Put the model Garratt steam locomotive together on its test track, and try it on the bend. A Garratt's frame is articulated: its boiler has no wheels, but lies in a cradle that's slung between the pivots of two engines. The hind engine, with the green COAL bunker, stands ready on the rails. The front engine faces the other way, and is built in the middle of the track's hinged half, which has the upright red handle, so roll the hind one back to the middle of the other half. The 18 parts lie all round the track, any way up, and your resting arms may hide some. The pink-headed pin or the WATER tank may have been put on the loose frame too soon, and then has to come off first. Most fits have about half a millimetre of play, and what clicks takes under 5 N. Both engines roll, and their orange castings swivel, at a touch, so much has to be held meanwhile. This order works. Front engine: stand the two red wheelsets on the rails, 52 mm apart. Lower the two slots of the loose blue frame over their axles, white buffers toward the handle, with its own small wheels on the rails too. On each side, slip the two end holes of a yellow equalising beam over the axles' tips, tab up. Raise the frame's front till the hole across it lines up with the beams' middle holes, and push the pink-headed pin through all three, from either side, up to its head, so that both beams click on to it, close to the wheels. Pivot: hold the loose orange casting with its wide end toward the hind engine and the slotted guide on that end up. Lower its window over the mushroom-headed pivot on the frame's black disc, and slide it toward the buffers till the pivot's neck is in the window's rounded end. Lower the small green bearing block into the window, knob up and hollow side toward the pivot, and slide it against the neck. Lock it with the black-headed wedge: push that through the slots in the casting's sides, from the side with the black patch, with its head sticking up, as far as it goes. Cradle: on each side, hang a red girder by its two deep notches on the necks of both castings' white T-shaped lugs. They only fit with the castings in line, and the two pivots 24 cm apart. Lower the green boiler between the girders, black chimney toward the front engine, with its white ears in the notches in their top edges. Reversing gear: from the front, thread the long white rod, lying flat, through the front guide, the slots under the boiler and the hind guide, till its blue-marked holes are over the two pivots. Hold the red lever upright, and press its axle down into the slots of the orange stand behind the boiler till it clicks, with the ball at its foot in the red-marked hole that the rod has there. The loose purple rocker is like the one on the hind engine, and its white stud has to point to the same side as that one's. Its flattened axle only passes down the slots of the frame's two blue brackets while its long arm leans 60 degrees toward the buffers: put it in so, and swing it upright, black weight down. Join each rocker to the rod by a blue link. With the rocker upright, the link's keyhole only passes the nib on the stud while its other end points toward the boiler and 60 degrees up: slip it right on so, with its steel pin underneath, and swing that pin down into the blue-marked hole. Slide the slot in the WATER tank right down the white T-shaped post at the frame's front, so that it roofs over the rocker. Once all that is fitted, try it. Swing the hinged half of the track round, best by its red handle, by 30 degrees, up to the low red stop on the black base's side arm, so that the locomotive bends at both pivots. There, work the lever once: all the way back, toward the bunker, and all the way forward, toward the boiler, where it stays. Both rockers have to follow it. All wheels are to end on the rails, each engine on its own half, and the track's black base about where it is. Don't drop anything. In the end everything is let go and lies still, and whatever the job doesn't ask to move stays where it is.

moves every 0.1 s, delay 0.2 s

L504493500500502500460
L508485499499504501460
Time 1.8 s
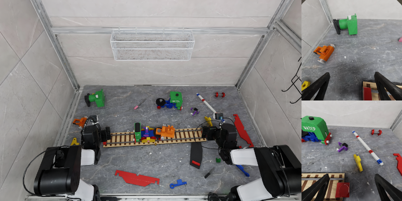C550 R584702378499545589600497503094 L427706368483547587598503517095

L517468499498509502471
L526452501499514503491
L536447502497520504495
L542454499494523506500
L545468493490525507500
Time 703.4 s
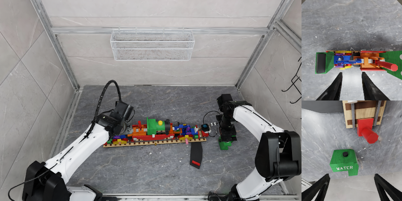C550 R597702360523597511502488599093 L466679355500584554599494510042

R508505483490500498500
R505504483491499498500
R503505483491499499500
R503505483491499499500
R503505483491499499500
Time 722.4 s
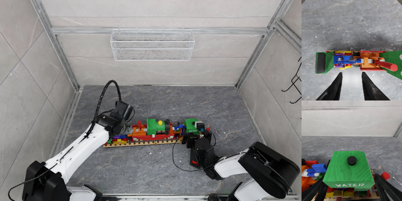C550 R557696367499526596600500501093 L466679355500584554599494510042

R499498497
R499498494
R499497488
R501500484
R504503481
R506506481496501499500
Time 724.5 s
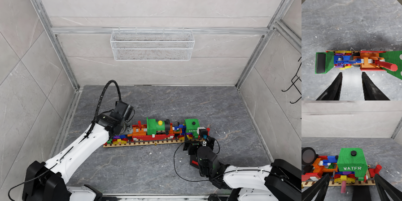C550 R556691356498525597600501502093 L466679355500584554599494510042

R501504499
R500502500
R500502500
hold
hold
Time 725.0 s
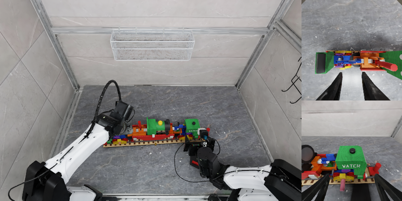C550 R557692356498526597600501502093 L466679355500584554599494510042

R506500502499500499500
R512499504498501499500
R523495508497500498500
R531490511496498497500
R532491511494496496500
R527496509492494494500
R524502510488492493500
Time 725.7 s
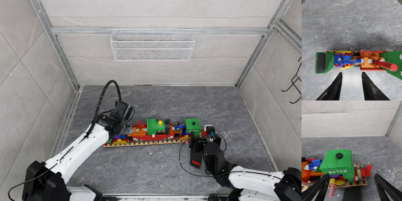C550 R569688360505527596600501495093 L466679355500584554599494510042

R525501513487491493500
R514495512491491495500
R512495513490490496500
R513498515487489497500
R517501517484491499500
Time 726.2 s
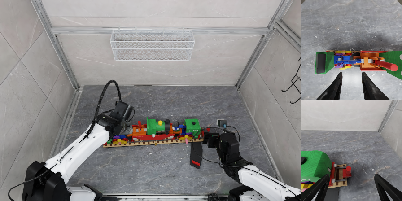C550 R582692363506542590600494496093 L466679355500584554599494510042

R513506516483492500500
R497512510484491502500
R488515506485491503500
R483513503489493504500
R482508503493495504500
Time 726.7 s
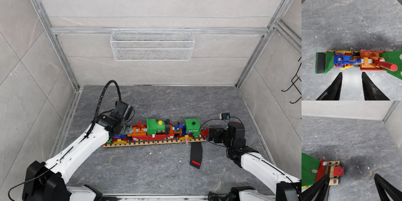C550 R589699367504562578600494499093 L466679355500584554599494510042

R483503503496497504500
R484499505498498504500
R488496507499499503500
R491492509501499503500
R492492509502499502500
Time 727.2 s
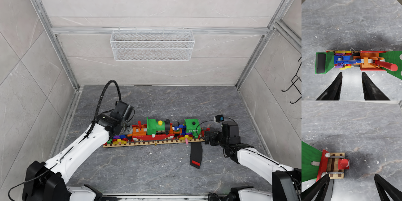C550 R585706365500571571600496503093 L466679355500584554599494510042

R492492508502500502500
R490493508502499502500
R491493508502500502500
R494492509
R496490509503500501500
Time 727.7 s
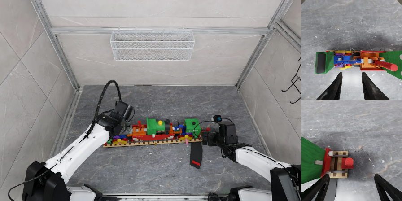C550 R582708365499572569600498504093 L466679355500584554599494510042

R497489510503500501500
R497488510504500501500
R497488510504500501500
R497488510504500501500
R498489509503499500500
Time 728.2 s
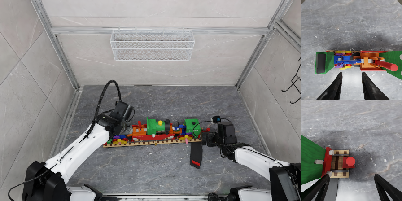C550 R582708365499573569600499503093 L466679355500584554599494510042

R499492506
R499496503
hold
hold
R500500501501500500460
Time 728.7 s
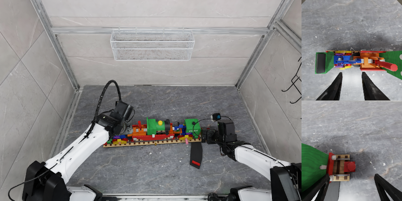C550 R581705367498571571600499503093 L466679355500584554599494510042

R500500503501500500460
R500501505501500500461
R500501507502500500481
R500500508502500500490
R500499509503500500500
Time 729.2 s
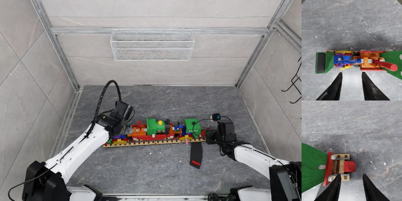C550 R581707367499572569600499503037 L466679355500584554599494510042

R500498510503500500500
R500499510504500500500
R500501512504500500500
R500502514504500500500
R501502513503500500500
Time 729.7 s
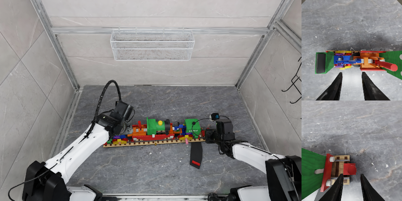C550 R581708369499572570600499503036 L466679355500584554599494510042

R501500512504500500500
R500499511504500500500
R500500511503500500500
R500501510
R501501508
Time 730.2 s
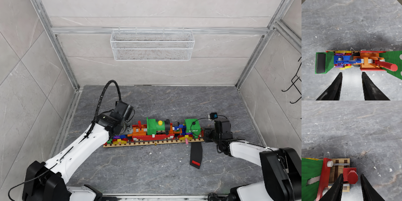C550 R580711372499572570600499503036 L466679355500584554599494510042

R502502505502500500500
R502501503
R502500503
R502499502
R502499502
